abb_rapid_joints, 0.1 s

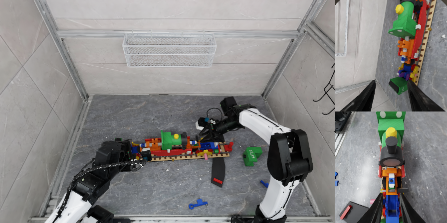R joints 13 109 81 -54 -44 -77, 346 -103 137, -5 71 -70, 100 6 0, 32. L joints -26 39 35 -29 -7 64, 250 202 215, 79 -28 -54, -60 -19 -78, 61. Camera -120 65 888, 64 -1 -77, 0 -100 1
T_ROB_R: MoveAbsJ [13.5,108.7,81.3,-53.5,-44.4,-76.9], vmax, fine, tool0;
T_ROB_R: g_MoveTo 32.2;
T_ROB_L: MoveAbsJ [-26.1,39.3,34.8,-28.6,-6.5,64.1], vmax, fine, tool0;
T_ROB_L: g_MoveTo 60.8;

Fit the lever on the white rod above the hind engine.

T_ROB_R: MoveAbsJ [13.3,108.4,81.5,-53.5,-44.4,-77.0], vmax, fine, tool0;
T_ROB_R: g_MoveTo 32.5;
T_ROB_L: MoveAbsJ [-18.6,42.2,38.8,-40.1,-5.1,59.0], vmax, fine, tool0;
T_ROB_L: g_MoveTo 60.9;
